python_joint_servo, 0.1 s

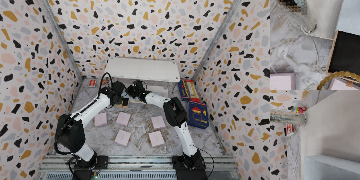R joints 36 136 102 2 -10 67, 510 107 111, 58 65 -50, -9 -55 -83, 1. L joints -27 92 76 -50 -22 -29, 362 188 173, 50 15 -85, 14 -99 -10, 6. Camera -117 52 870, 64 -2 -77, -1 -100 2
right.servo_j([0.628, 2.367, 1.788, 0.043, -0.182, 1.161])
right.gripper.move(0.001)
left.servo_j([-0.477, 1.610, 1.330, -0.878, -0.385, -0.500])
left.gripper.move(0.006)

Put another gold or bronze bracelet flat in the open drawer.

right.servo_j([0.626, 2.393, 1.777, 0.004, -0.180, 1.163])
right.gripper.move(0.003)
left.servo_j([-0.530, 1.705, 1.442, -0.949, -0.406, -0.554])
left.gripper.move(0.000)
